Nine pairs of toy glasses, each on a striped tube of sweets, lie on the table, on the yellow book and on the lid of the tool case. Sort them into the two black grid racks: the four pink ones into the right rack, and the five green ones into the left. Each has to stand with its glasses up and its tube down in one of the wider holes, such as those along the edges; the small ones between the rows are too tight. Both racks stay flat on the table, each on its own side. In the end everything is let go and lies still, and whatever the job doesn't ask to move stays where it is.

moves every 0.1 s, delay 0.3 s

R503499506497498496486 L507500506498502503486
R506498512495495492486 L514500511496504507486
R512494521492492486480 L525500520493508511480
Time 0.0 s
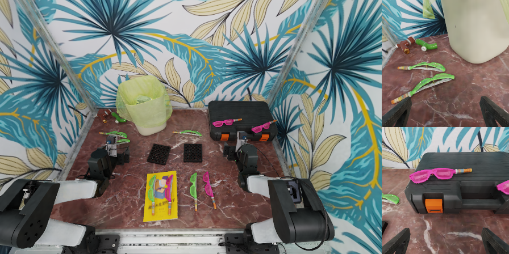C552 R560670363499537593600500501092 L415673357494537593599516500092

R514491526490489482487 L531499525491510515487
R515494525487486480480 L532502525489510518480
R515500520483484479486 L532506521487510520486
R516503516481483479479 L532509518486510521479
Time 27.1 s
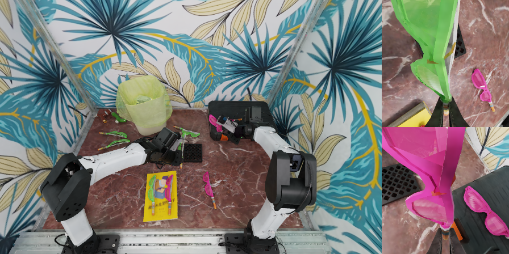C552 R543667374447568550548476584010 L494678342553582523583457465009

R465480499511501517491 L496468533525508483491
R462479495509501518491 L491467535526508484491
R461477495509501519491 L491466534528509484491
R464479492507501518491 L490470529526508485491
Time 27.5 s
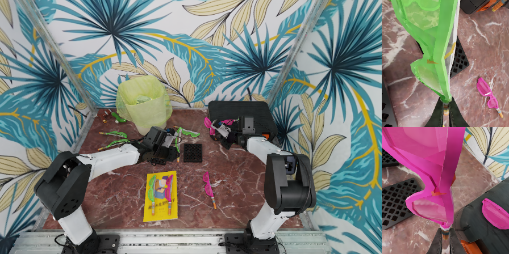C552 R533671371439559552553483583010 L488678351562572531577453457009

R461479488505500517491 L483473529527508487491
R461477486503501516491 L479475528528509489491
R464479486502501514491 L480477525527509491491
R466481484499501512491 L474481522527509494491
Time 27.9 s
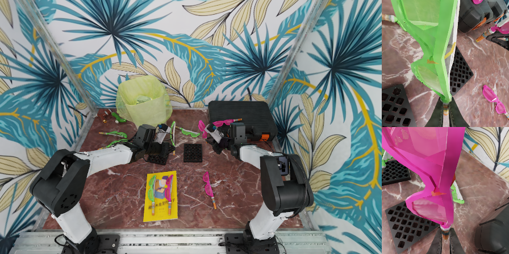C552 R524672368433552553556489582010 L484676357570561538570452448009

R469483484498503510491 L470481518528509497491
R470485483497503508491 L468482516527509499491
R474489485498503507491 L468486515525508502491
R480490491499503505491 L473489512522508503491
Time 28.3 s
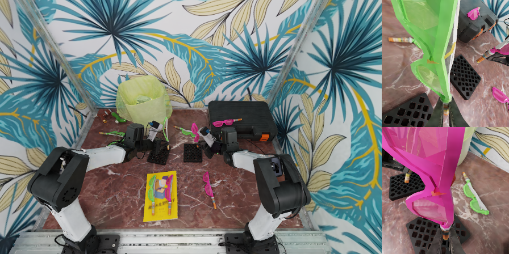C552 R513673362427548549556500583010 L475675364575550544565458437009

R486491495500504504491 L478492508519507504491
R488492496501503504491 L482493505517506504491
R489493496502502503491 L485493504515505503491
R492493497502502503491 L490492504513505502491
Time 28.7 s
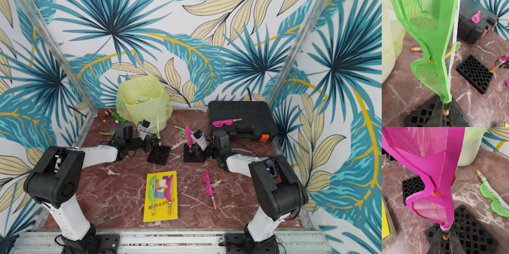C552 R504675357426549546557509582010 L463675369575545548563470429009

R493494499503502503491 L492493505511504501491
R494496499503501503491 L494494505510503501491
R493498499503501502491 L494495506510503500491
R493500499502501502491 L493494507510502500491
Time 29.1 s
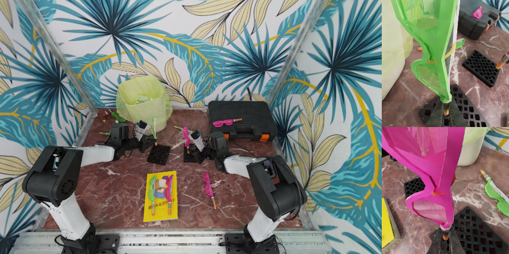C552 R502675356426549546558511581010 L460676369575545548562476426009

R492500499502500502491 L492494508510502500491
R493499499502500502491 L493492507510502500491
R494496499503500502491 L495489507510502499491
R495493500504501503491 L497487506510502499491
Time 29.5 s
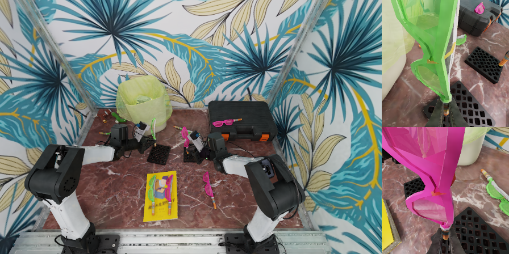C552 R501677356427550546558511580009 L458679370575546548562477425009

R496492500504501503491 L498486506509502499491
R496493500504501503491 L498486505509502499491
R497494499503500502491 L498486505509502499491
R497494499503500502491 L498487505508502499491
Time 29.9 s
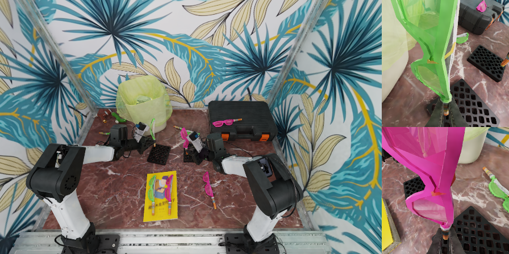C552 R500677356427550546558512580009 L457680370575546548562478425009

R498494501 L499490503506501499491
R499495501 L500493501504501500491
R500496501 L500495500
R500497500 L500497499
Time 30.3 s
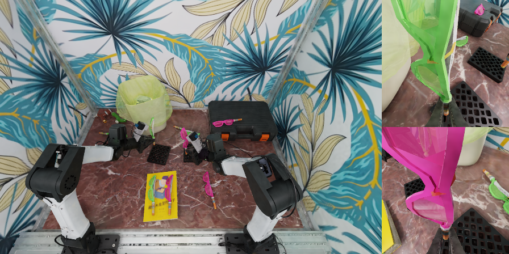C552 R499677355426548547558511580009 L457678371576542550561482423009

L500498499
L500498499
L500498500
L500497500
